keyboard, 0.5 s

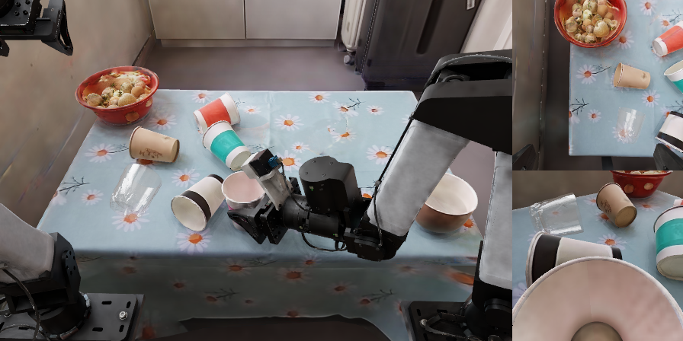R -26 496 421, -80 33 49, 52 0 85, 69. L -331 241 507, 0 88 47, 100 0 -1, 95. Camera 548, -1 70 71, 100 1 0

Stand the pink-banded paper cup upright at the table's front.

R> d2 f4 s1 k1 l1 z25
